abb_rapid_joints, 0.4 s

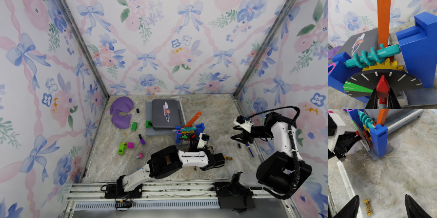R joints -32 80 69 -81 -44 -92, 250 -320 210, 34 61 -71, 87 -50 -1, 68. L joints -77 136 102 -52 -76 -62, 263 -101 109, 95 20 -25, 10 -92 -39, 15. Camera -116 85 900, 62 -1 -78, -1 -100 0
T_ROB_R: MoveAbsJ [-31.6,79.8,69.4,-81.1,-44.2,-92.5], vmax, fine, tool0;
T_ROB_R: g_MoveTo 68.0;
T_ROB_L: MoveAbsJ [-77.2,136.3,102.2,-51.7,-76.2,-62.5], vmax, fine, tool0;
T_ROB_L: g_MoveTo 15.0;

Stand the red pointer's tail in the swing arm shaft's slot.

T_ROB_R: g_MoveTo 68.5;
T_ROB_L: MoveAbsJ [-77.0,136.3,97.4,-46.4,-76.2,-61.4], vmax, fine, tool0;
T_ROB_L: g_MoveTo 0.0;
